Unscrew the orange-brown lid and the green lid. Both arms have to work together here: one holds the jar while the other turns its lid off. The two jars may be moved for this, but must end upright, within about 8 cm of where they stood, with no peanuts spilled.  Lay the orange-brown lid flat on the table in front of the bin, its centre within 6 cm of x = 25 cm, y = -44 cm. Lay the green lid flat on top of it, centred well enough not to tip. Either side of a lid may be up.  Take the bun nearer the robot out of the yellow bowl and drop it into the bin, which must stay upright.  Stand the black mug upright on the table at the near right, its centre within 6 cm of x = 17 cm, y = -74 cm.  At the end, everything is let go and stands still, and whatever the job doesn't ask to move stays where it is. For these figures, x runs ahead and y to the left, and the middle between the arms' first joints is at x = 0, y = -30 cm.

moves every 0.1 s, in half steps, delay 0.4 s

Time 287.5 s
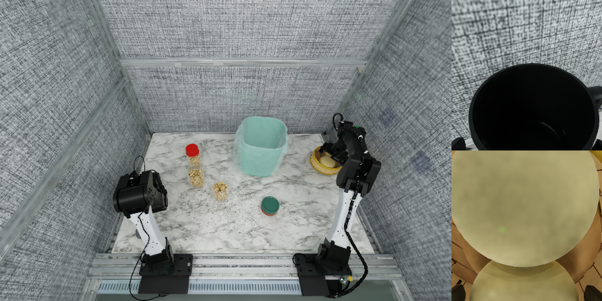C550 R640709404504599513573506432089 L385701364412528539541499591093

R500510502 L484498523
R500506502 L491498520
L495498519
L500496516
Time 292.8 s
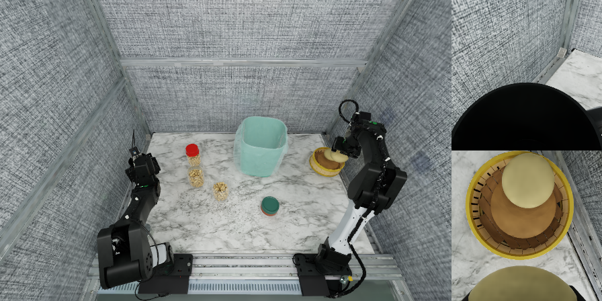C550 R638679393513594531590502456060 L404668373445539574581503559079

R496462501510498494490 L504414509529502507490
R496462501510498494490 L504412509529502507490
R498462501510498494490 L504412509530502505490
R496462501510498492490 L502412509530500505490
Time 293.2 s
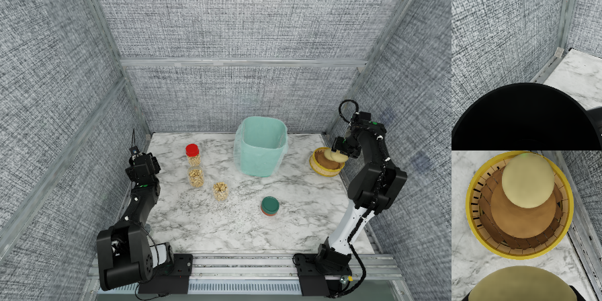C550 R638679393513594531590502456060 L405667373446539574581503558079

R496462501510498494490 L502412509530500505490
R496462501510498494490 L502412509530500505490
R498462501510498494490 L502412509530500505490
R496462501510498494490 L502412509530500505490
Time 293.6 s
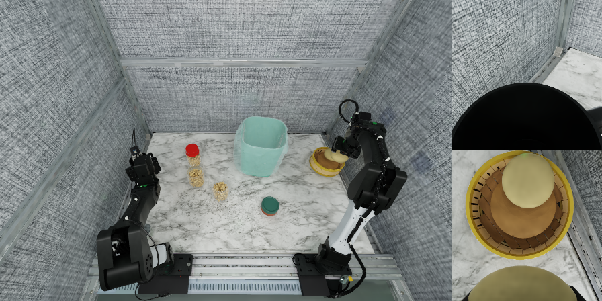C550 R638679393513594531590502456060 L405667373446539575582503557079

R496462501510498492490 L502412509529500507490
R496462501510498494490 L502412509529500507490
R498462501510498494490 L502420509528500505490
R498462501510498494490 L501432506523500506490
R496462501510498494490 L501438506521500505490
R496462501510498494490 L501438506521500505490
R496462501510498494490 L501438506521500505490
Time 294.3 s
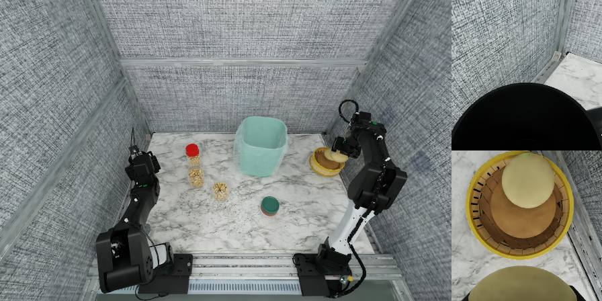C550 R638679393513594531590502456060 L405664373446537576582502557079

R496462501510498494490 L501438506521500505490
R496462501510498494490 L501438506521500505490
R498466501508498494490 L500442508521500505490
R500476502505498495490 L500454508517500504490
R499490504 L501476504510500502490
R501498504 L500494502
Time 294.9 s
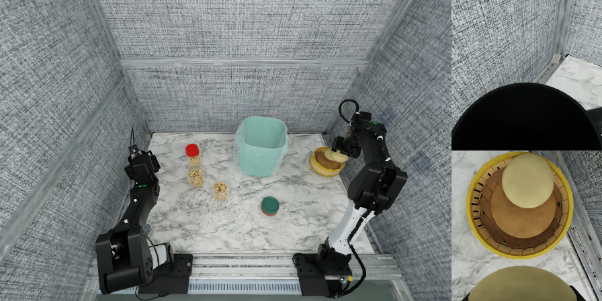C550 R637678393514594532590502456060 L405662373446535577582501557079

R501498504
R501498504
R482480508503496497490 L530500495500508500490
R465460510505494495490 L560502490500520500490
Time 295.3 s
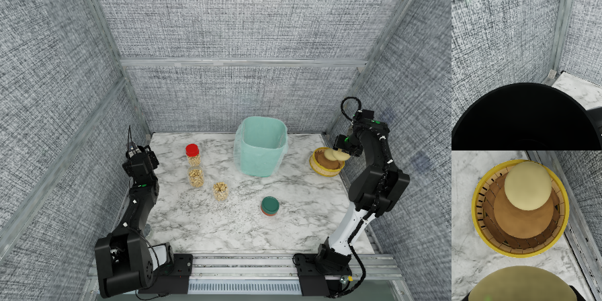C550 R637675393515593534590501457060 L406657374446528579582498557079

R463456509505494495490 L561504488500520500490
R455444508507494496490 L568520482496522499490
R454438503509494498490 L573542481488524499490
R448436502507494498490 L588554478484530498490
R454446501506496499490 L571554480484526498490
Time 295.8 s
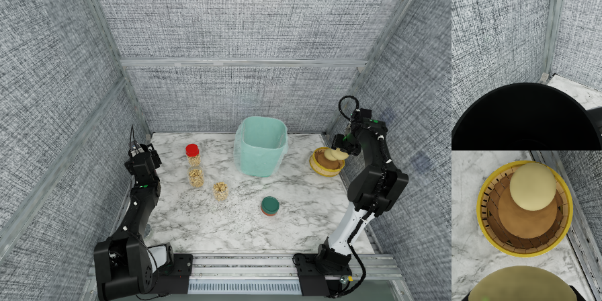C550 R633672395515592536592500460060 L412652374452523584586496550079

R451450500504496499490 L569550480486524499490
R449454498504496499490 L573550481485526501490
R442450500505496497490 L587552480485530501490
R452460501504498499490 L568550482485524501490
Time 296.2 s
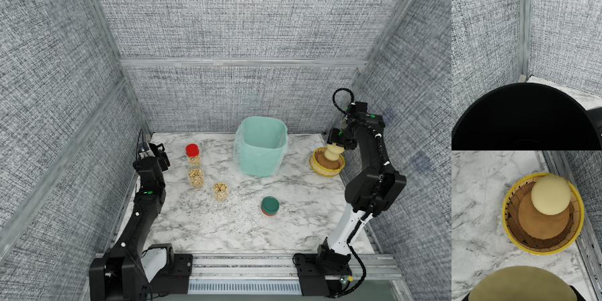C550 R625663397515590541594500466060 L425651371464522591593496538079

R451460500506498499490 L568550482485524503490
R448464502504496499490 L571552480485526503490
R440460502506494499490 L584552477485530503490
R450466504506496499490 L566552481485524503490
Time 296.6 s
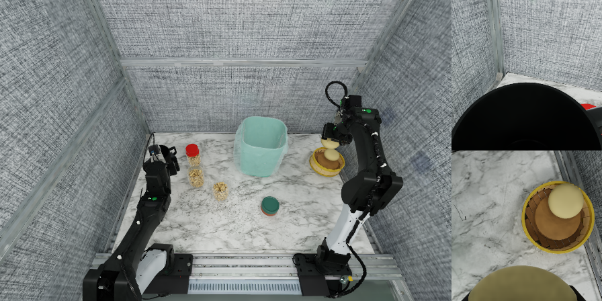C550 R616655398513588545596500472060 L437651369478521595597495524079

R447478506504496499490 L566550481485524503490
R445482507502496499490 L571550480485524504490
R436476511504494499490 L584552477486528505490
R445486513504496499490 L564550481486522505490
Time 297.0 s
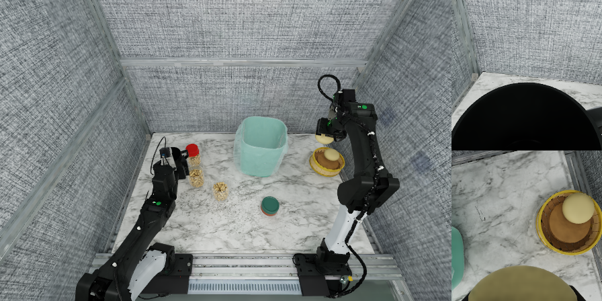C550 R606648399511586550597500477060 L450652367492522597600496509079

R446506518500496500490 L560550482488520505490
R444520519496496499490 L564546483488522505490
R435514523500494498490 L578546482488526505490
R443514521 L565546487488522505490
